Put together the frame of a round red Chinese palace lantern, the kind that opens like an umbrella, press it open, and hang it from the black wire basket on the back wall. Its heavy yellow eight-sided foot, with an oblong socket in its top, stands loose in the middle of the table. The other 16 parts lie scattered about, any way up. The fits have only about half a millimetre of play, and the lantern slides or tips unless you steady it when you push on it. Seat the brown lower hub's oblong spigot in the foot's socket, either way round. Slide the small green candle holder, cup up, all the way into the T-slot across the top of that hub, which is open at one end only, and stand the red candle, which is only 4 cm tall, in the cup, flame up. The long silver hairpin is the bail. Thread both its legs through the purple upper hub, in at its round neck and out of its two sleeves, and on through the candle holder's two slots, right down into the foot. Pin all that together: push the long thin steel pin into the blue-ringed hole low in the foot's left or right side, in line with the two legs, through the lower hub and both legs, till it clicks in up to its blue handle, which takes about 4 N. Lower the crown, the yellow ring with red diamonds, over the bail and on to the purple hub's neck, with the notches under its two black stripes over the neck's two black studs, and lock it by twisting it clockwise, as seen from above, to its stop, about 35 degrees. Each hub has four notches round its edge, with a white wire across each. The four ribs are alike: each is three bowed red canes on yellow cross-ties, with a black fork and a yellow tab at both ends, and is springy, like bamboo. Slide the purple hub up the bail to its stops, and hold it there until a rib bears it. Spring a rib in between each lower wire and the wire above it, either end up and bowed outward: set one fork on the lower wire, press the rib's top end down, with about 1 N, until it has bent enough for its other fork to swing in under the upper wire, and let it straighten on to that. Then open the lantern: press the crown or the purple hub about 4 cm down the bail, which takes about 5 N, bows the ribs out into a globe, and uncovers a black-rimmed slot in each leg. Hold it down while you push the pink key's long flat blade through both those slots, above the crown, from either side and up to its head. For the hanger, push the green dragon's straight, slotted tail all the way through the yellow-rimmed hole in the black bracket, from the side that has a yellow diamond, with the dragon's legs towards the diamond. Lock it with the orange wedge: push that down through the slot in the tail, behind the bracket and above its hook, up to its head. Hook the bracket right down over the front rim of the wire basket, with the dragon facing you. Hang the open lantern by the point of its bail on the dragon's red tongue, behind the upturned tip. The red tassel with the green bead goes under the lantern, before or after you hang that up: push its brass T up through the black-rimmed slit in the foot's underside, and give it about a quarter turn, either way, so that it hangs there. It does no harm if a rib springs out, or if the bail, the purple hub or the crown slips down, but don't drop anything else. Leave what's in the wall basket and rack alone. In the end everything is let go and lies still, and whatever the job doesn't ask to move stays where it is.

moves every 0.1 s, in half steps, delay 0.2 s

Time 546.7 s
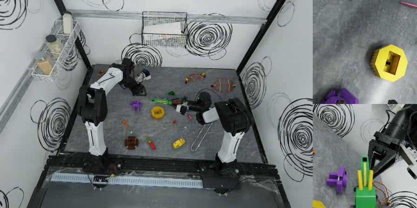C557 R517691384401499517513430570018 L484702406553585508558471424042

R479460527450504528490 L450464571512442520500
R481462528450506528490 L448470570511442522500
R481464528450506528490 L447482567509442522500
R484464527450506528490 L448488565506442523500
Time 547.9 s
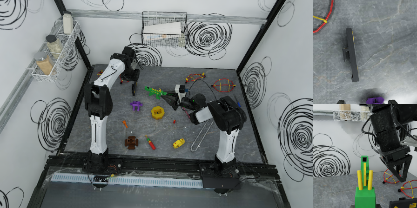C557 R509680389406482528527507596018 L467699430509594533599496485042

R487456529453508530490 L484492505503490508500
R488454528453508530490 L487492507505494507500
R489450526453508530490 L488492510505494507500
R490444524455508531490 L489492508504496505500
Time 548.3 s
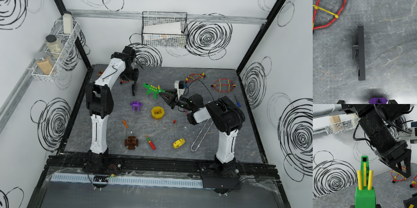C557 R507679391409480535527535590018 L466699429505595532599498490042

R492444525454508532490 L494494508
R493446523454508532490 L497496505
R493450523455508531490
R492450520455508531490
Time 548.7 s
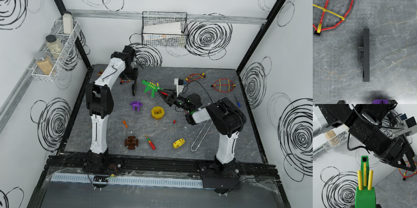C557 R505676393412479542522560577018 L464699430503594533600500492042

R492450520455508531490
R493450519455508531490
R493450517455508531490
R496452516458508530490
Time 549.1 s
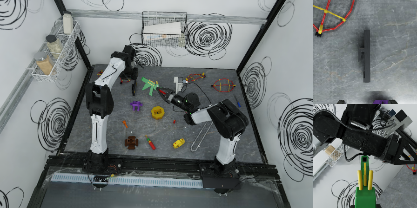C557 R503674394415480549516580558018 L464698430502594534600500492042

R496454516460508529490
R497458514472508524490
R498460512482506518490
R499460511494506512490
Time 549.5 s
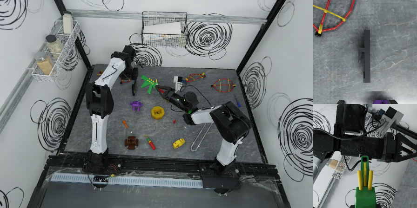C557 R502673395419484556507592538018 L464698430502594534600500492042

R500458509502504510490
R501454507507504508490
R500450504510504507490
R500450504512504508490
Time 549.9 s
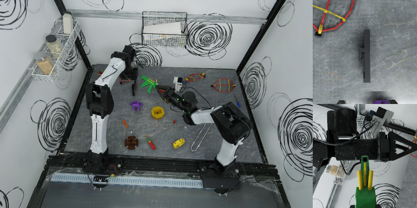C557 R502674395420486558506595530018 L464698430502594534600500492042

R499454502512502506490
R500472500509502505490
R500488500
R501494498
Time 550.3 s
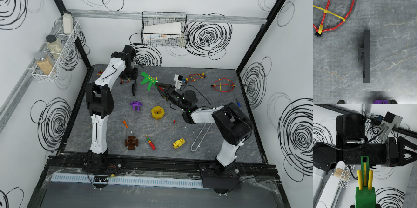C557 R502668396421482559504594534018 L464698430502594534600500492042

R501494498
R501496498
hold
hold
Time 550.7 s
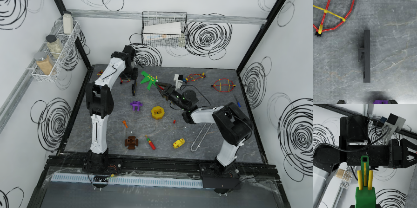C557 R502668396421481559503594534018 L464698430502594534600500492042

hold
hold
hold
hold
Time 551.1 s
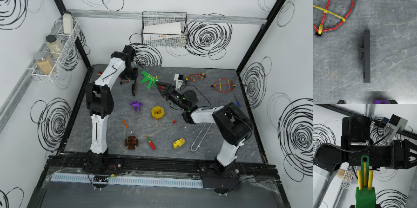C557 R502667396421480559503593536018 L464698431502594534600500492042

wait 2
L498528508495500502500
L497558519488500501500
L496570521486498502500
L493582519481498502500
L494578515479500501500
L497562514482500500500
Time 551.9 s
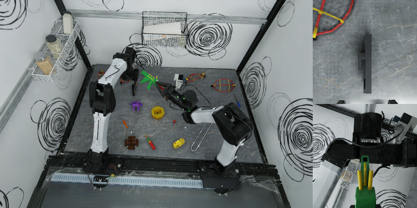C557 R502667396421480559503593536018 L464708434501596528600501493042

L497558505484502501500
L496552495483502502500
L497544494486502502500
L497536496488502501500
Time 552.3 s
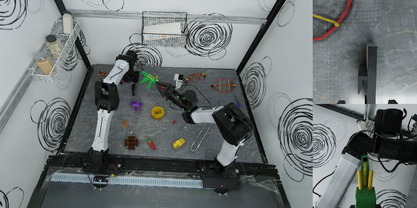C557 R502667396421480559503593536018 L464718438501597522600501493042

L495530493488502501500
L495526493491502500500
L495524493493502501500
L496524491493502501500
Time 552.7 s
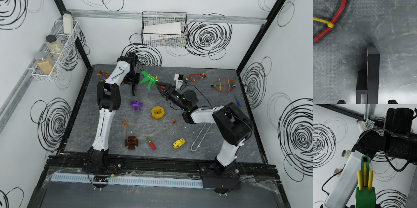C557 R502667396421480559503593536018 L464723439501598520600501493042

L497528492495502502500
L497528492
L497528492
L497526492
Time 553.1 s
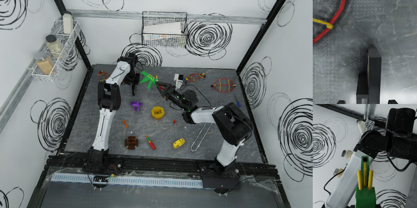C557 R502667396421480559503593536018 L464724440501598520600501493042

L497524492493500501500
L497524489493500501500
L497522489493500501500
L497514489
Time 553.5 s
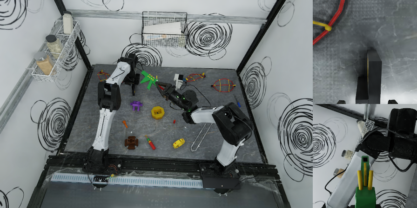C557 R502667396421480559503593536018 L464725440501598520600501493042

L496512491
L497512489
L497512489
L497510492
L497504496498502499460
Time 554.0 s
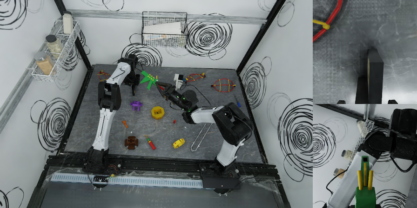C557 R502667396421480559503593536018 L464727439501598518600501493042

L498500499500502500460
L498500499500502500478
L498500499499500502477
L498500499499500502477
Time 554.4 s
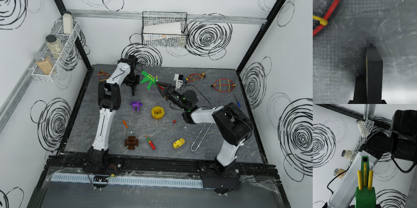C557 R502667396421480559503593536018 L464727439501598517600500493023

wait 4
L501484498
L503468499
L499438493506508501490
L495416488512516502490
L493404483514520503490
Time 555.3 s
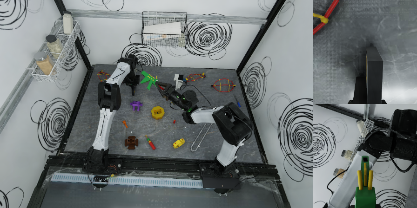C557 R502667396421480559503593536018 L464725439501599517600500492023

L491374482523524503490
L491358482530526502490
L488364476530528502490
L489370478533530501490
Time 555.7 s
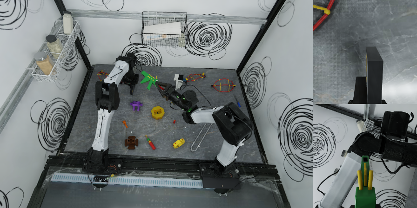C557 R502667396421480559503593536018 L462716433501598517598502481023

L488380476532530503490
L488390476530530502490
L488390471532530503490
L487388469533532501490
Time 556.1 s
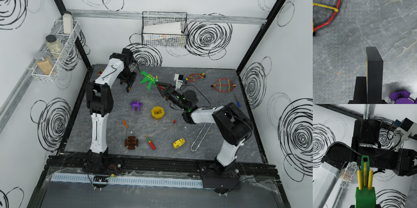C557 R502667396421480559503593535018 L460702427503596526594506467023

L486394466533530501490
R478520500 L486396466533530501490
R454542501 L488402462531530500490
R440556503 L492410460530530500490
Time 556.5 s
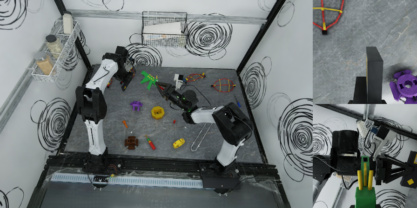C557 R502668396421481558503593535018 L457691420505594535588512454023

R452546509 L497426471526524498490
R467520517507506504490 L507440477522518496490
R475494518512506508490 L516454481520514497490
R473492518513506509490 L520462479518512496490
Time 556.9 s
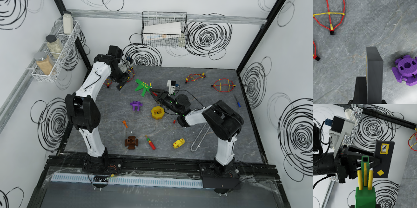C557 R493680394419487557506595530018 L455682413508591541582517445023

R473502513510506507490 L522460480518510496490
R477506510509506505490 L522456484519510494490
R482500513509506505490 L523454490519508494490
R484496514509506505490 L522458491519508494490
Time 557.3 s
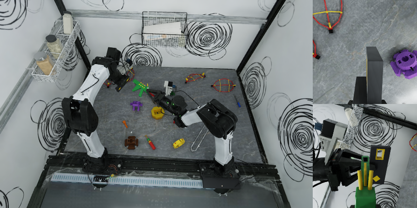C557 R489682394419485557505595531018 L455682410509591541580518443023

R488492514508506506490 L519462494517506493490
R487496511508504506490 L520462492516506495490
R487500511509504505490 L520460492517506493490
R485500512507504504490 L521460490517506493490
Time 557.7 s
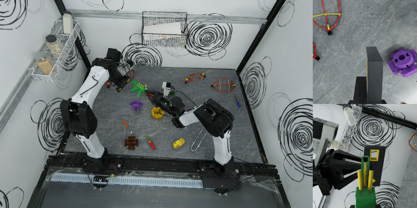C557 R488683394419484557504595532018 L456681408510590542579519442023

R489496512507504504490 L517462493516506495490
R492492512507504504490 L516462499514504494490
R496492512507506504490 L515464501514504494490
R496492512507506504490 L515466501514504494490
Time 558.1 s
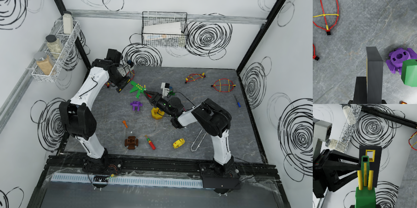C557 R486684394419484557504595532018 L457681407510590543578519441023

R496492512507504504490 L515466501514504494490
R494492511507504504490 L512470502513502493490
R497494510505504503490 L510478503509502496490
R500496504 L505492503
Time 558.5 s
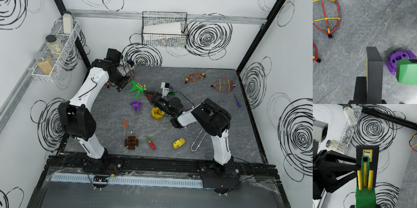C557 R486684395420483557504594533018 L458678407512588547578521441023

R499496502 L504502502
L502504501
L500504500
hold
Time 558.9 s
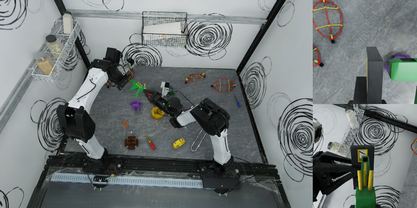C557 R486683396421481558503594535018 L459676407513586549578522441023

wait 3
L505506496
L508508493499500497490
L510510489
L510504489498498495490
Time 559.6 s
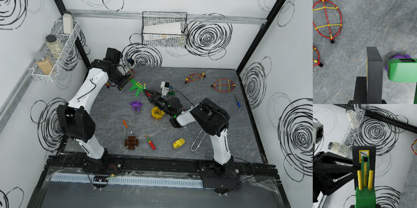C557 R486683396421481558503594535018 L459678407513587548577521440023

L508492493
L505486498503498495490
L504486497
L504486497
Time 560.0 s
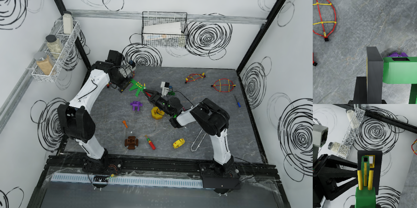C557 R486683396421481558503594535018 L460680406514588546577520440023

L504486497
L504486497
L504488497
L504492497
L503496499
hold
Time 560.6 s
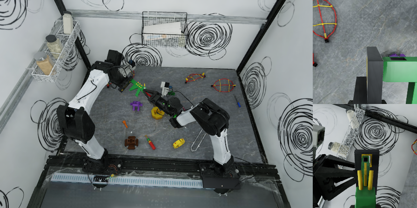C557 R486683396421481558503594535018 L461678405516587547578519440023

hold
hold
L496502503
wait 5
L507504495
L515508488
L515508488
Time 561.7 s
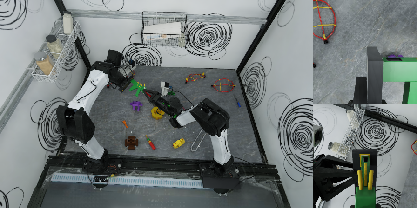C557 R486683396421481558503594535018 L461678405516587547578519440023

L519508485
L516504486
L515502485
L515502485
